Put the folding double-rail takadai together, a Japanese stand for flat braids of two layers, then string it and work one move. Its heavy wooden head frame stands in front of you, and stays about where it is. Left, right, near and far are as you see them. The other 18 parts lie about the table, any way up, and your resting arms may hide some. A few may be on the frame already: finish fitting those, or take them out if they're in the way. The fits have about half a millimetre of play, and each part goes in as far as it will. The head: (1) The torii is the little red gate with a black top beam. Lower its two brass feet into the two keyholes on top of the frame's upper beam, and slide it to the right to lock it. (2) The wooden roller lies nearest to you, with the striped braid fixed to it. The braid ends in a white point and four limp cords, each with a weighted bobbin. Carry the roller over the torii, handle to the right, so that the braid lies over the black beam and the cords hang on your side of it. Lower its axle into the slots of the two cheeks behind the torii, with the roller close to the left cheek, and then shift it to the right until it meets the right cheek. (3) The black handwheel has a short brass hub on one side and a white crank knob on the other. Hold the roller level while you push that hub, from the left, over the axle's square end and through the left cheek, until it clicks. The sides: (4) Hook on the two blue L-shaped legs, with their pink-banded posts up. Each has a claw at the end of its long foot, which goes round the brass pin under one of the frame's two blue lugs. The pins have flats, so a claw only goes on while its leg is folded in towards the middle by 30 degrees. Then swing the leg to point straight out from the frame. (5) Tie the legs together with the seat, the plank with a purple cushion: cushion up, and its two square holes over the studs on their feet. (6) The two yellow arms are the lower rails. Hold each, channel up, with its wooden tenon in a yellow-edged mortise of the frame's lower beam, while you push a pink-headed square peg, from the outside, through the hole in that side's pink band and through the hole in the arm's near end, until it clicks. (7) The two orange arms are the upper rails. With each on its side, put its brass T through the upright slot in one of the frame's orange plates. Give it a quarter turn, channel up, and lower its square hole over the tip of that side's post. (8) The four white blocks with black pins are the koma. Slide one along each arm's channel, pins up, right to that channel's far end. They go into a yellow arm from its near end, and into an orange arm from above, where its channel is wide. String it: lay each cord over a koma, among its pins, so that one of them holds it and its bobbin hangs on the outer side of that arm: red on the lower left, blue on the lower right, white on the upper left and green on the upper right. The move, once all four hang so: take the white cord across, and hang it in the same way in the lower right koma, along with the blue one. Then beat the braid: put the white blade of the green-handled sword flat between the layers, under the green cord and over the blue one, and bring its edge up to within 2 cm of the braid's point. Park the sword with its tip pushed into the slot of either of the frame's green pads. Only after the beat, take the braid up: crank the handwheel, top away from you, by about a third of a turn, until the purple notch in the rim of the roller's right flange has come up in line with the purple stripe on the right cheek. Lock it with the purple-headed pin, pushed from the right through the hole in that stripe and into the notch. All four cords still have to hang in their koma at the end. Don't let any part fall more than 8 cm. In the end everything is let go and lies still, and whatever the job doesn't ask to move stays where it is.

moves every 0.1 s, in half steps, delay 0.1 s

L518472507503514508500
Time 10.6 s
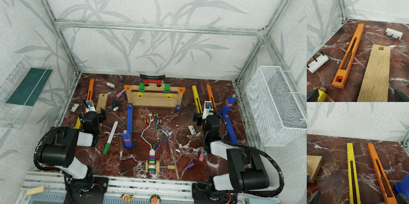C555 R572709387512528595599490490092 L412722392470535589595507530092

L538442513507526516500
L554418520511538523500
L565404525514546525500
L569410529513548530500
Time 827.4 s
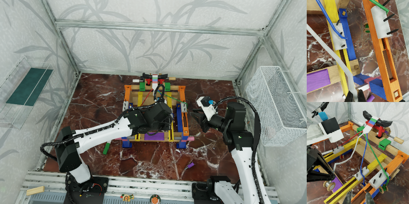C555 R542668356433537564569500573016 L523692357551573545586453479005

L561502544504484490500
L545508539506486491500
L524512530507490493500
L516512527508492494500
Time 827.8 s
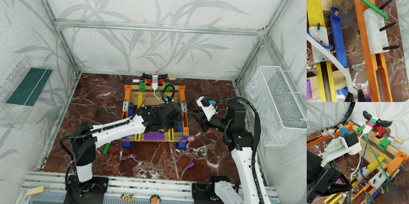C555 R542668356433537564569500573016 L531698361551573545586451484005

L509514523508494494500
L501526518508494497500
L499524516506494500500
L500520514506494500500
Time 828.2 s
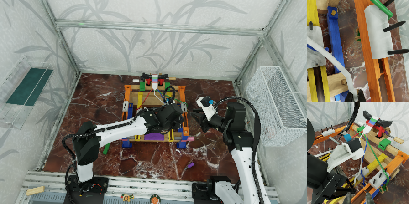C555 R542668356433537564569500573016 L533702362552572546585449484005

L500512514507494499500
L499514513508496500500
L496510513507494501500
L496508516507494501500
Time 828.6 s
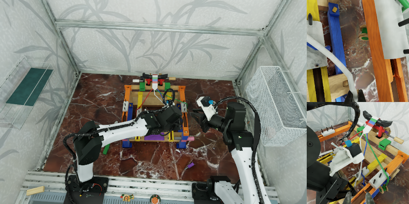C555 R542668356433537564569500573016 L533705362553572546584448484005

L496508516507494501500
L494514514507494501500
L494518514506494503500
L494514514506494503500
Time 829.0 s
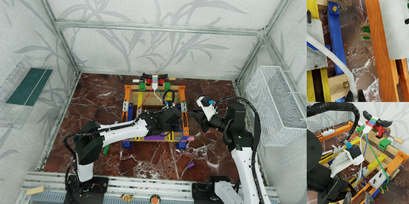C555 R542668356433537564569500573016 L533707362553571546584448484005

L496506516507494501500
L496500513507496501500
L493498513507496501500
L493498513506494503500
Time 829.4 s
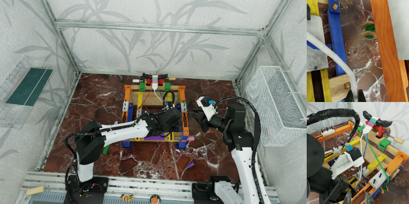C555 R542668356433537564569500573016 L534708362553571546584447484005

L494498511506494503500
L494496511506496503500
L493496513506496503500
L493496513506494503500
L494496511506494503500
L494496511506496503500
L493496513506496503500
L493496513506494503500
L494496511506496503500
L494496511506496503500
L494496511506496503500
L494496511506494503500
L494496511506496503500
L494496511506496503500
L494496511506496503500
L494496511506496503500
L494496511506496503500
L494496511506496503500
L494496511506496503500
L496496510506496503500
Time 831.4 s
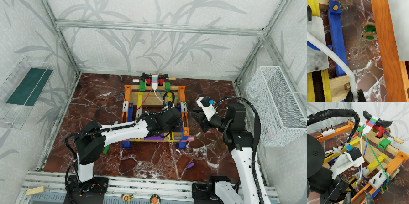C555 R542668356433537564569500573016 L533708363552571548584448485005

L496496507
L499498504
hold
hold
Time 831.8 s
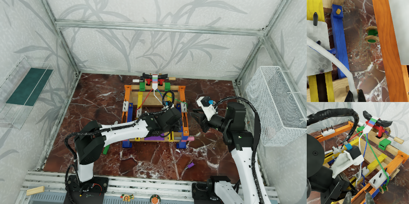C555 R542668356433537564569500573016 L533708364551570549585449485005

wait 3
L501504501
L501508501
L501506501
L501506501
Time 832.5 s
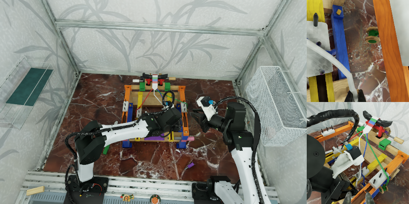C555 R542668356433537564569500573016 L533708364551570550585449485005

L500504500
L500504500
L499504499
L499504499
L499504499
L499504499
L499504499
L499504499
L499506499
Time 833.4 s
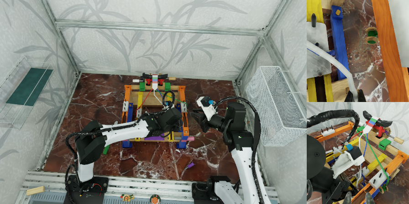C555 R542668356433537564569500573016 L533708364551570550585449485005

L499504499
hold
L500502500500500500514
L500502500500500500511
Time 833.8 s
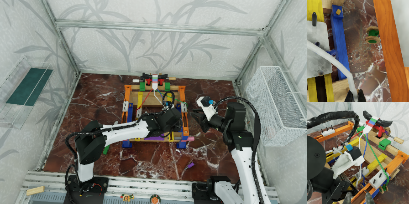C555 R542668356433537564569500573016 L533708364551570550585449485009

L499502499500500500506
hold
L499504499
hold
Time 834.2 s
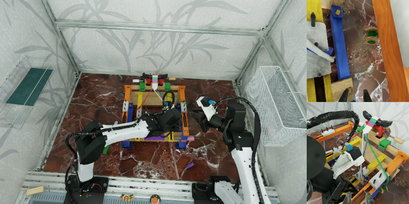C555 R542668356433537564569500573016 L533708364551570550584449484017

hold
hold
hold
hold
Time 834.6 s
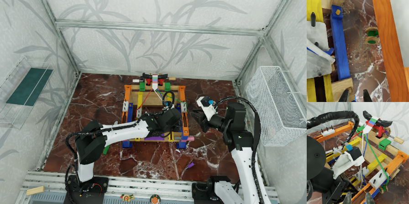C555 R542668356433537564569500573016 L533708364551570550584449484017

L486486489
L473470476
L462454465
L453434459
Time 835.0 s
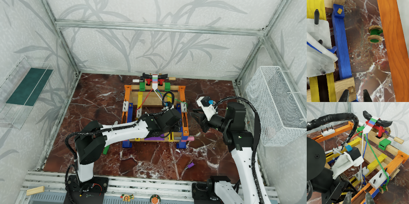C555 R542668356433537564569500573016 L531709363550571550586450485017

L455420455
L452424455
L460452466
L469478478494498503500
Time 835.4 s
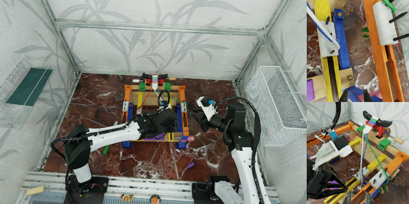C555 R542668356433537564569500573016 L526697357553568551584448483016

L479494487494498503500
L483498489494498503500
L486496492
L486494492
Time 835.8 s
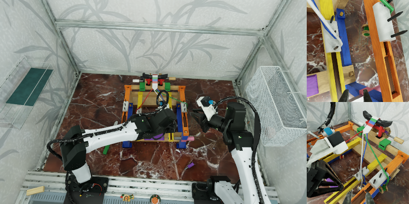C555 R542668356433537564569500573016 L525697357552569550585449483016

L489492492
L489492492
L489492492
L489492492
L489492492
L489492492
L490492493
L491490494
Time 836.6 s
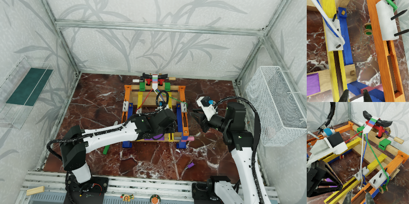C555 R542668356433537564569500573016 L524698356551570550585450484016

L496492496
L499494496
L500496497
L500496497
L500496497
L500496497
L500496497
L500496497
L500496497
L500496497
L500496497
hold
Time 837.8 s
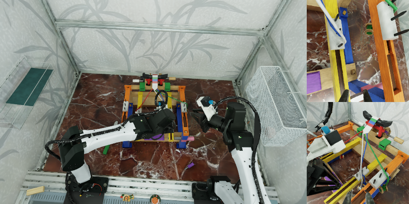C555 R542668356433537564569500573016 L524697356551570550585449485016

hold
hold
hold
hold
L477498480499500504527
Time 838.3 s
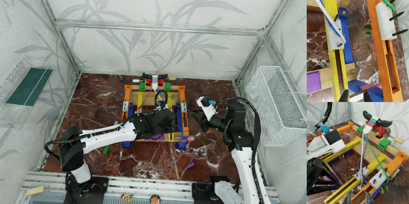C555 R542668356433537564569500573016 L524696356551570550585449485016

L455494463499502510527
L438490452499502513515
L428488454501500513500
L421498461503498514500
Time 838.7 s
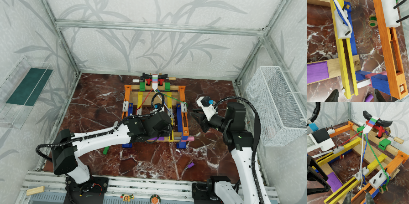C555 R542668356433537564569500573016 L518695350550572547586451483043

L414510462503496514500
L436512476503496514500
L436512479503494511500
L433512479503494511500
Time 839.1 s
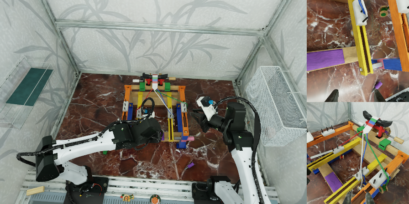C555 R542668356433537564569500573016 L506694342548574548587455483043

L416520473504496513500
L436510482504496510500
L436510485506496511500
L433516485503496514500
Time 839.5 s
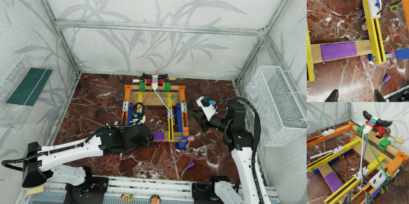C555 R542668356433537564569500573016 L495694338546574549588457483043

L415526478503496517500
L432518486503496514500
L429518489501496516500
L426524492499498518500
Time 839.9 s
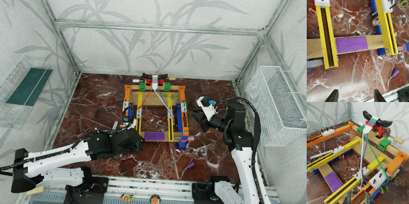C555 R542668356433537564569500573016 L484696334544575549590459483043

L411534488499498521500
L429526492499500518500
L429530492496502521500
L425536496492504525500
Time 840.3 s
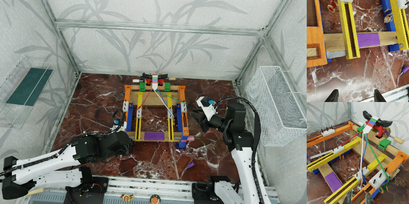C555 R542668356433537564569500573016 L473698332540577549591463484043

L412546495487504530500
L432536492490506524500
L436540493487510527500
L432546497485512530500
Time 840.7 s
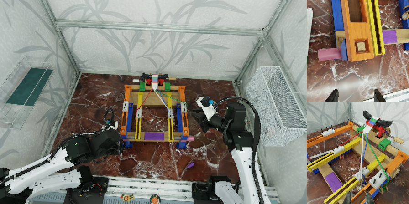C555 R542668356433537564569500573016 L462701331534581547594469486043

L417556505480512534500
L439544499483514528500
L446548497482518527500
L449554500480522526500
